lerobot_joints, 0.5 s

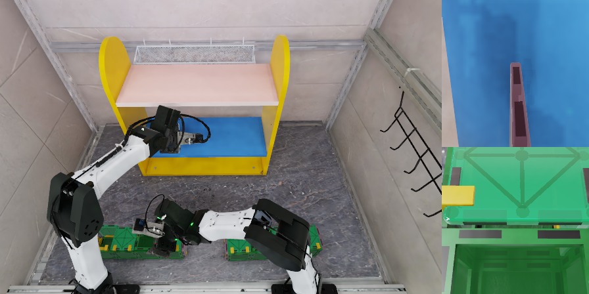R joints 66 113 67 1 -18 -16, 159 176 77, 1 74 -68, 100 -1 0, 81. L joints -26 110 96 -34 -17 72, 486 120 217, 71 -3 -71, -71 1 -71, 6. Camera -123 -52 888, 64 0 -77, -1 -100 -1
{"right_j1.pos": 65.9, "right_j2.pos": 113.5, "right_j3.pos": 67.0, "right_j4.pos": 0.9, "right_j5.pos": -17.5, "right_j6.pos": -16.2, "right_grip.pos": 87, "left_j1.pos": -26.0, "left_j2.pos": 110.2, "left_j3.pos": 95.6, "left_j4.pos": -33.8, "left_j5.pos": -17.1, "left_j6.pos": 72.2, "left_grip.pos": 6}

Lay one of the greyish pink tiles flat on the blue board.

{"right_j1.pos": 65.9, "right_j2.pos": 113.3, "right_j3.pos": 67.0, "right_j4.pos": 1.1, "right_j5.pos": -17.4, "right_j6.pos": -16.3, "right_grip.pos": 73, "left_j1.pos": -25.5, "left_j2.pos": 111.2, "left_j3.pos": 87.8, "left_j4.pos": -20.6, "left_j5.pos": -19.5, "left_j6.pos": 73.7, "left_grip.pos": 0}
